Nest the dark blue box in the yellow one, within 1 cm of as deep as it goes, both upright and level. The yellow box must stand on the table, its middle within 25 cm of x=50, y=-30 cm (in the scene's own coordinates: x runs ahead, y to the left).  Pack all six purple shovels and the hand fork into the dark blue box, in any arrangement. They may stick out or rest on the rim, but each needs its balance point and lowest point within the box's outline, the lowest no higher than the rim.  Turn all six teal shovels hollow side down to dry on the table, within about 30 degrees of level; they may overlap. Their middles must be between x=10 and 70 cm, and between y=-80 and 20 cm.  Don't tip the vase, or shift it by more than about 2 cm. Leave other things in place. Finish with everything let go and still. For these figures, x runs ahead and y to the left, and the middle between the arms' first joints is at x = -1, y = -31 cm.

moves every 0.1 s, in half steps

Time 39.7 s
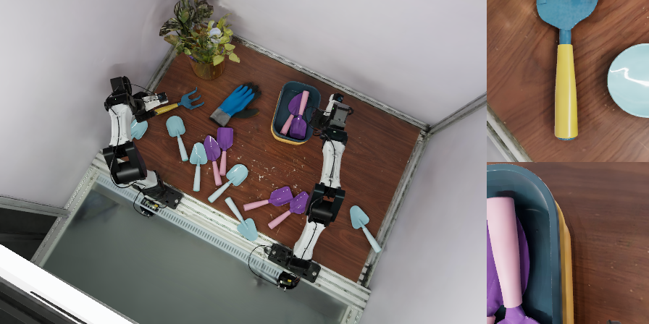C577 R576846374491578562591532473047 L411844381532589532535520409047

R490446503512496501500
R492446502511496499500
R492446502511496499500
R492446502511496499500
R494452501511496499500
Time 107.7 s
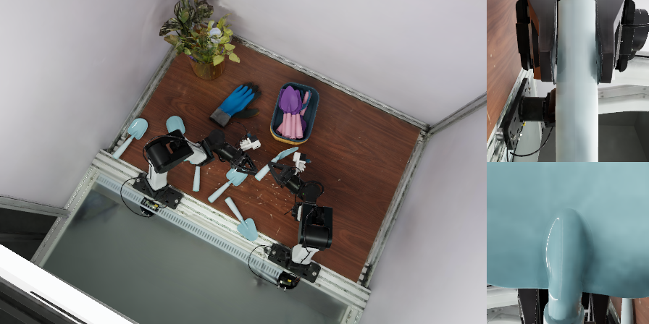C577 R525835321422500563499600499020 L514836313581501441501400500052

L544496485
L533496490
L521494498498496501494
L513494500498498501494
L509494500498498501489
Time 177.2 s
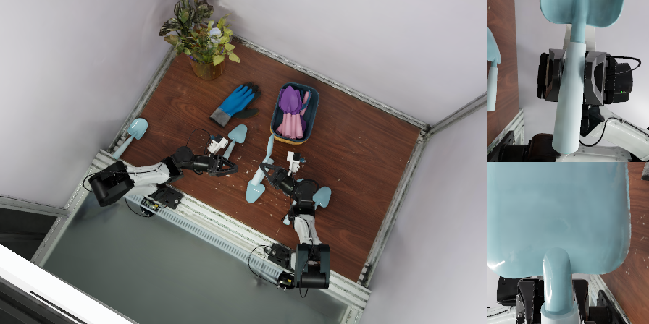C577 R517822317422510562514599501021 L494823315599500485499400498052

R515578463466492450500 L427538501509514536500
R520586463462494447500 L427548497508516543500
R524586463461496446500 L427552497506518548500
R526580462466498446500 L426550495505520549500
R526576458468498445500 L421548490504522547500
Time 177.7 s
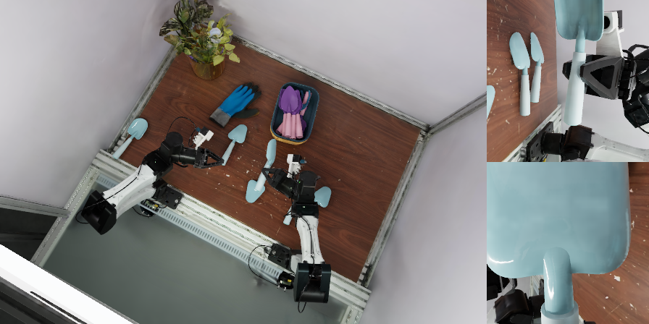C577 R521831313430542557544589488021 L481825321597521486520403488052

R528572457469498444500 L418544483505524545500
R526564458469498444500 L415542478506524542500
R527558460472498445500 L415536473505524538500
R529554461472500445500 L413528470506524535500
R532554461474500444500 L415520469508524534500
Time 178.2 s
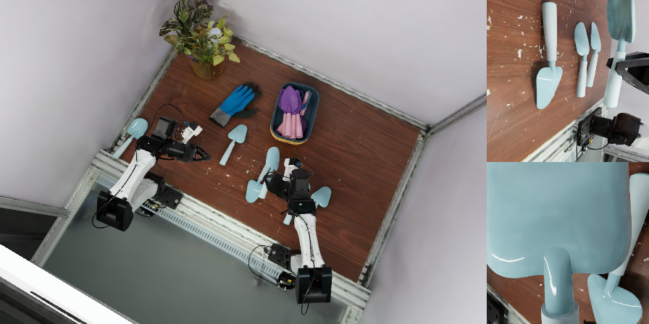C577 R524840308448570548571567478021 L466831326587547484544412482052

R535552462474500444500 L417514473512524532500
R538554465474502444500 L417512477513524534500
R538554465471502443500 L416514480511522535500
R538554465471504443500 L417512482509522536500
R541550466473504442500 L418510483509522536500
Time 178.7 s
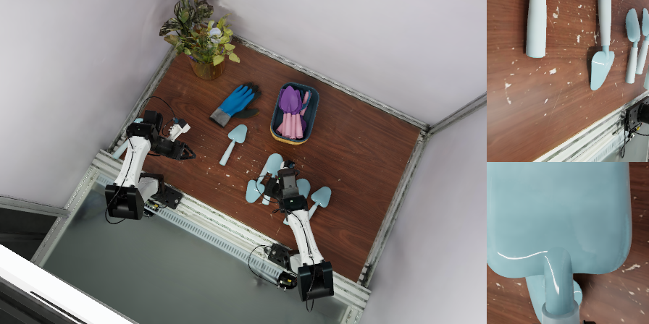C577 R527848303474589538589538473021 L451834329574566485560426470052

R543548465473504442500 L419508485507520537500
R545546466473506442500 L419508487507520537500
R545544466476506443500 L419508487507518537500
R539530471481508458500 L420508489505518536500
R534518478486508473500 L419508491505516536500
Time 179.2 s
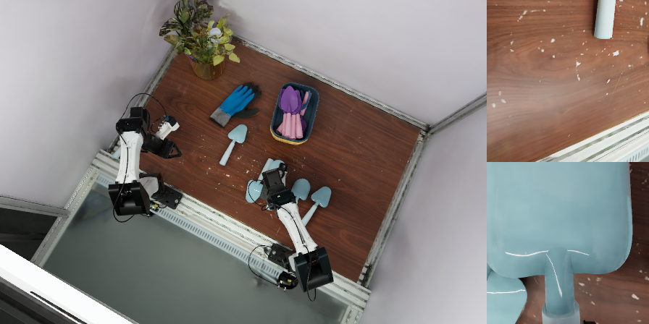C577 R531855299501596528596507473021 L436837332556582489573445459052

R527506486492510484500 L420506493505516536500
R518504491493508490500 L421506495505516536500
R512506489492506493500 L423506494505514536500
R510506488493506495500 L422506497504514534500
R508506489493506495500 L421506499506514535500
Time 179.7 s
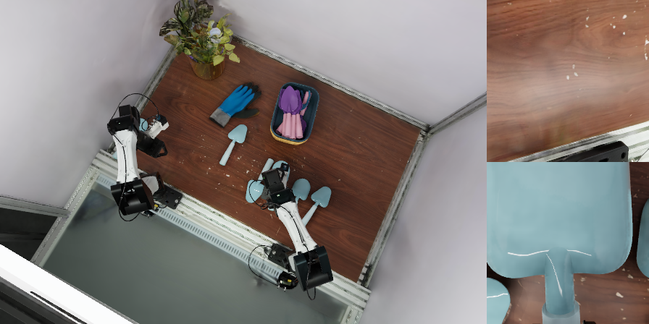C577 R533855298506596526596502470021 L421839335535593494581466452052

R506504490494504496500 L420506505508514534500
R502504495 L420506507509514536500
R501502497 L420506509509514536500
L420504511509514536500
L420504514511512535500
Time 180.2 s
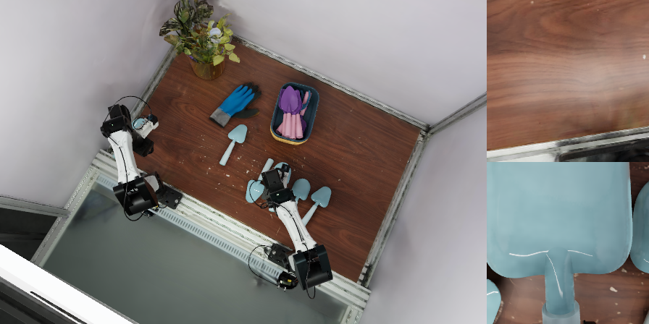C577 R534856297508597524595500469021 L404841339512599502584491446052

L420504514511512535500
L420506514512512537500
L445504503506512526500
L453506499503510523500
L456508497502510521500
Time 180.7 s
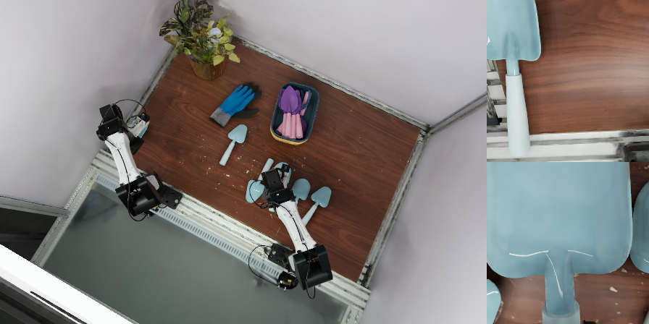C577 R534856297508597524595500469021 L393842342495599509582509443052

L456510497502508521500
L470510493500506513500
L475506495499506512500
L477506494499504512500
L479508493498504510500
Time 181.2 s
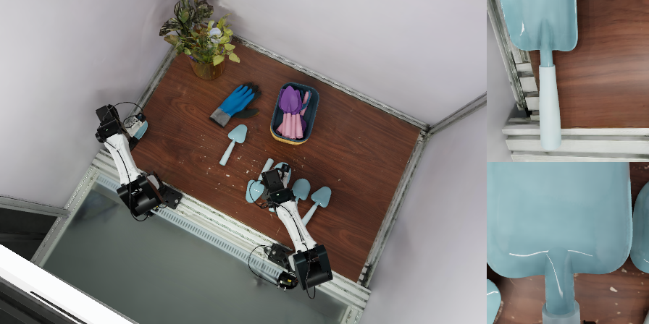C577 R534856297508597524595500469021 L387842344486598513579519441052

L480508492498504510500
L482508491499504507500
L482508491499504507500
L484506490499502507500
L488506490498502505500
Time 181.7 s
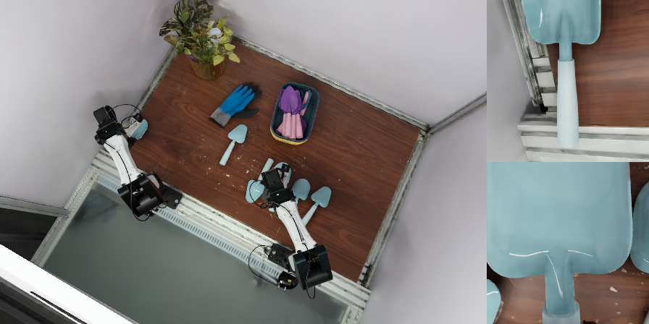C577 R534856297508597524595500469021 L383843345481597515577525441052

L495504489
L500506487
L503506487
L504506485
L504506485493502499500
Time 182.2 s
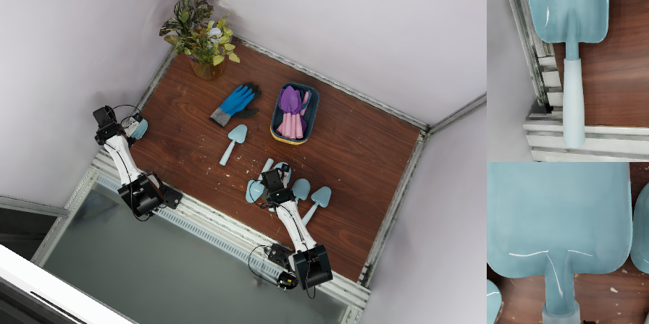C577 R534856298508597524595500469021 L382843345479597516576526441052

L504504487
L505504488
L504504491
L504502494
L503502496
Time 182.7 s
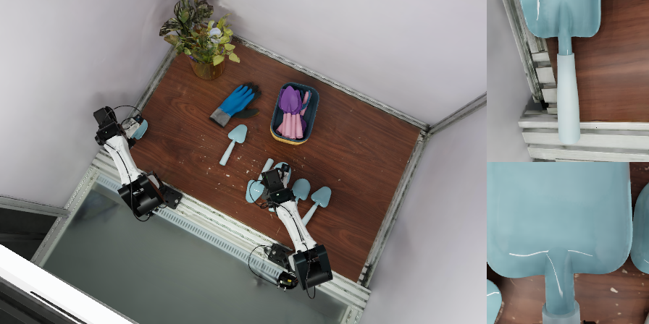C577 R534856298508597524595500469021 L382844343480597514576524440052

hold
hold
hold
R500520500 L489518496502496499500
R500542500 L480536492
R501562497 L471552492503494501500
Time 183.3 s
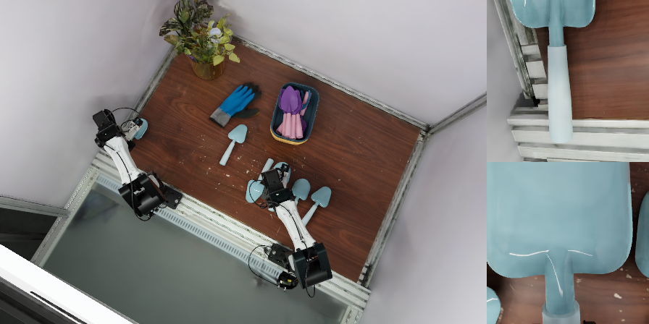C577 R534859298508597524595500469021 L381847340480597511578522441052

R500572496 L467552501505496502500
R498554501 L462552510508496503500
R496536506506500504500 L462552513508496503500
R496516509506500504500 L463552516510498502500
R496508506 L465554520511500504500
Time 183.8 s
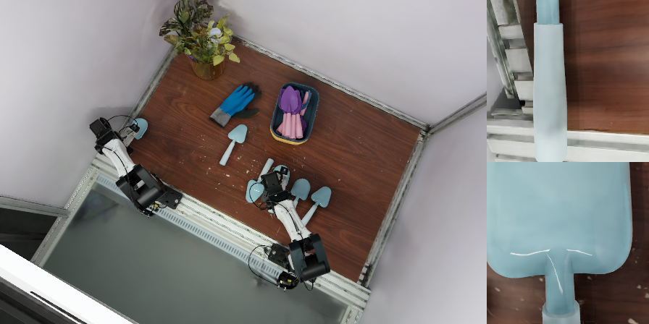C577 R534868298508597524595500469021 L376859337480598508581521445052

R498504501501500502520 L468552525511500504494
R501506497500500500520 L472552530511502504494
R500506496498500501513 L477540530511502504490
R502506495 L480528528511502504493
R500476496500500504500 L484516526511502504493
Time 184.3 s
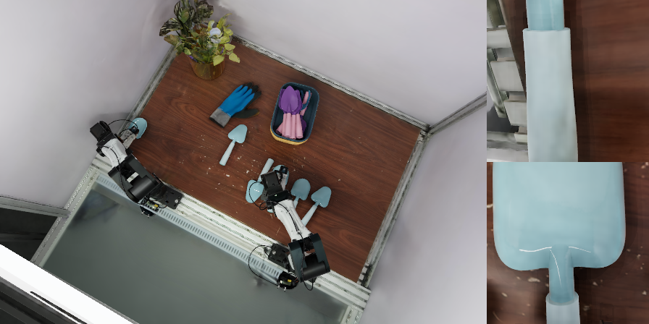C577 R534868298507597525595501469040 L373868338479597509581522445040

R497446499500500509500 L487514522510502502500
R495424503504500512500 L491514518509500500500
R487412518510500524500 L495512516506500499489
R482418522514500536500 L496508515506502499494
R480436522513500543500 L498504514506502499489
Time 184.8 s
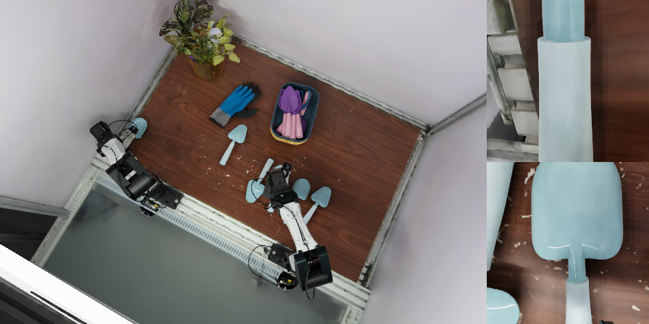C577 R533857301496595529594514468040 L371870340478597510580524445028

R471446523514498549500 L499502512506502499489
R463448530517496552505 L501502511505500497489
R459448539521496554505 L501502511505500497489
R461450538523496551500 L505474509504500496494
R463454534523496545500 L508442507503500496494
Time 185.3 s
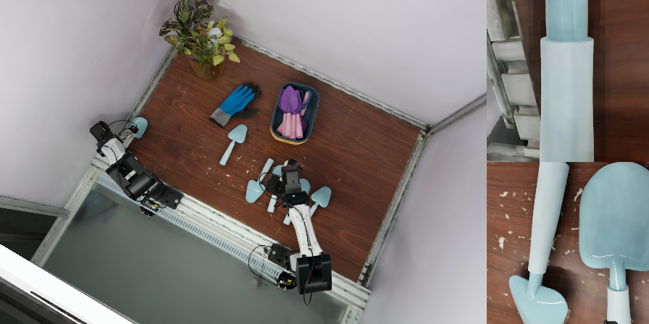C577 R530851306470588536585542468044 L372870340479597511580523445024

R465458529521496541500 L511414504500500496494
R472464521516496532500 L505422506502500499504
R472462525518498536500 L531434495497496490500
R471458528519500542500 L562450485489496479500
R475460526518500536500 L559456488490496480500
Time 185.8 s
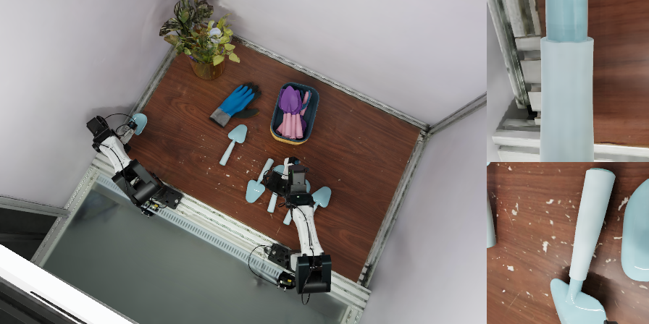C577 R526848309454578542575560472044 L376858341483598510581520444024

R472454530521500541500 L560460490490494480500
R470450533522500547500 L567468486489492479500
R470448538523500554505 L578472485487492475500
R467444541525500554505 L581470484487492475500
R465442542526498556500 L583468483486490473500
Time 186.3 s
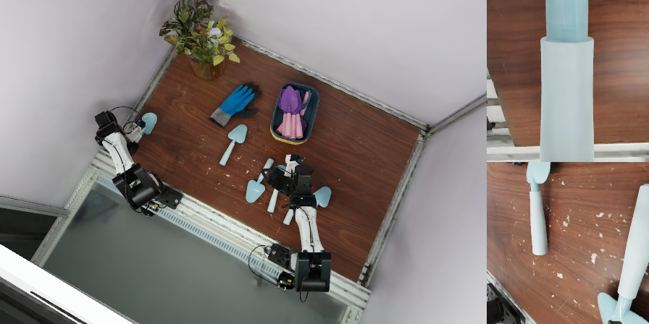C577 R522843314437559550556579477049 L388855339496600503583505444024

R465440542527498558500 L583468483486490473500
R468436543527498558500 L583466483486490473500
R468432543529498557500 L583468483486488473500
R470426542532498558505 L585468482486488473500
R472420543533498557505 L585468482486488473500
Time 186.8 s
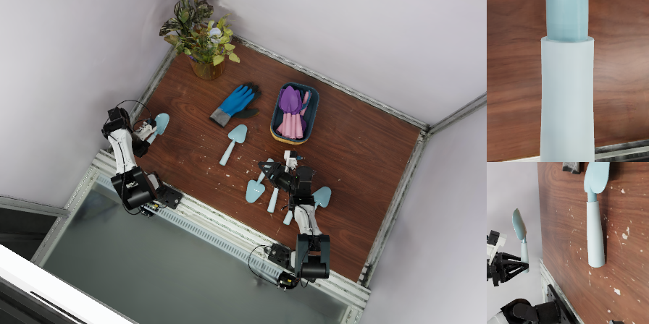C577 R518840321423532556527595483052 L403852337512599495583487446024

R473416540533498557500 L585466482486488473500
R474408538537500555500 L585464482486488471500
R480416523532498542500 L589464482483488471500
R486424507529496526500 L596462481482488469500
R492434497525496514500 L602462480481488467500
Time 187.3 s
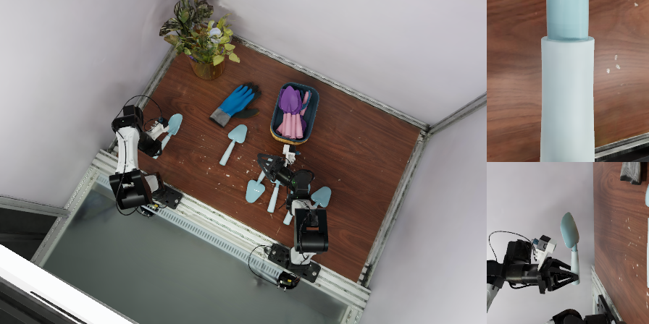C577 R515832327420505560501600494053 L421848335530595487580468449024

R494452496518496509500 L580466482484488472500
R496470496512498505500 L574468483483488475500
R496480496508498503500 L573468485483488475500
R496488496 L581466484482490473500
R496494496 L584466484481490471500
